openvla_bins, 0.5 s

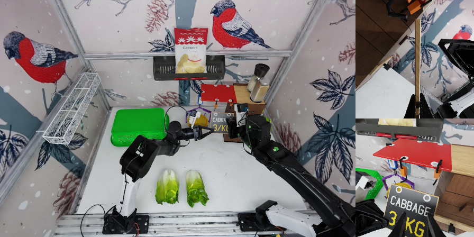R 243 7 747, -22 -47 85, 97 -19 14, 28. L 166 61 822, 99 -13 -7, -5 9 -99, 5. Camera 884, -1 -66 -75

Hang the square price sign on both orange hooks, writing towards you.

117 116 131 135 172 175 77 128 128 128 128 128 128 0
